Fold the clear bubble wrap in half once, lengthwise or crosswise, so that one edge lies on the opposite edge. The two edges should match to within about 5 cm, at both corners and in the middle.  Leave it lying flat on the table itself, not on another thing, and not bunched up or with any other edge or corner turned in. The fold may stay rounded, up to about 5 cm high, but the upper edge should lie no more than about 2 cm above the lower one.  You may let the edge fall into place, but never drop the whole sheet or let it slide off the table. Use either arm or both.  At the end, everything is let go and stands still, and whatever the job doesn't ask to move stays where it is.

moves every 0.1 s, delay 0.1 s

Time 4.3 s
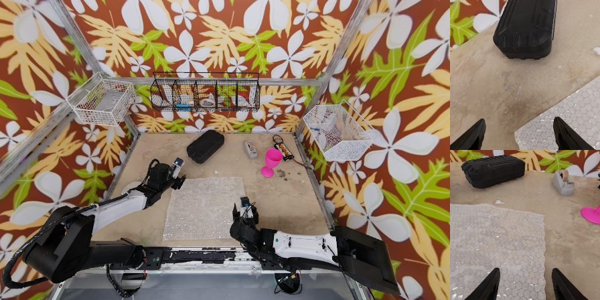C551 R515671313479543588597503522051 L442672352519565573584528453072

R504504475498507499488 L526513497483520514494
R507504476499506499482 L524513496482520514490
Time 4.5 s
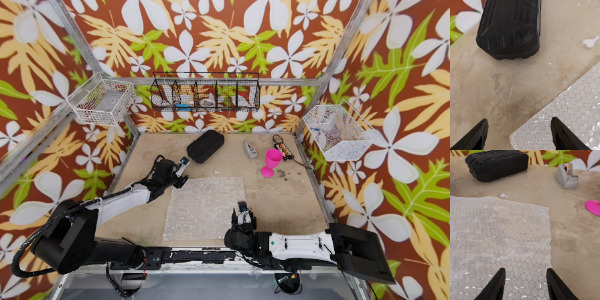C551 R513673308479546586597504522040 L446674353521572566578529444066

R507503477499505499488 L523513494482520514493
R508502480500505500482 L521513494482520514491
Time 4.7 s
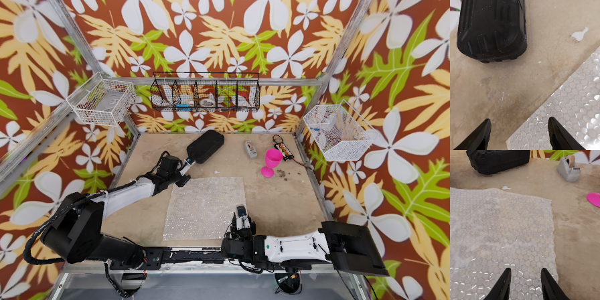C551 R512674303479549585598504522028 L450675354522578558570529435060

R508501481500505500488 L519514492482520514494
R508501483500504500486 L517514491482520514491
